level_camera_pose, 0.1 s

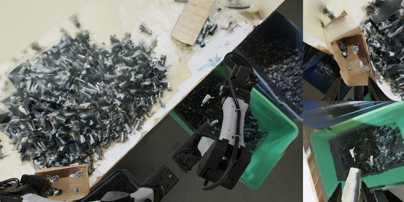R 324 926 234, 27 92 28, 48 12 -87, 27. L -381 793 -130, -21 98 3, 19 2 98, 42. Camera 993, 0 98 21, 100 0 0
R581731308527592528548512413027 L405698217479598503519502598042

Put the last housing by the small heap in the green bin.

R579739302521594528554513417023
